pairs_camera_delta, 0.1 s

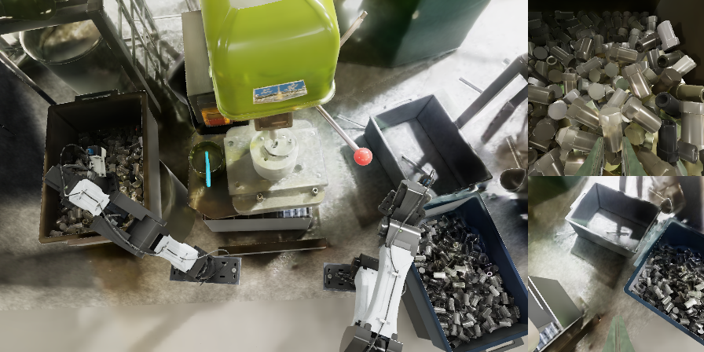R 388 72 1049, 43 -22 88, 78 59 -23, 0. L -469 6 1177, 5 -25 97, 99 -10 -7, 17. Camera 1183, -3 -32 -95

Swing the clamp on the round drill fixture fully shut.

R: position x=+15 y=-11 z=-21 rotation rx=-0.8 ry=-1.3 rz=-2.0 | L: position x=-9 y=-2 z=-16 rotation rx=+1.5 ry=-1.6 rz=+0.6 grip=-5
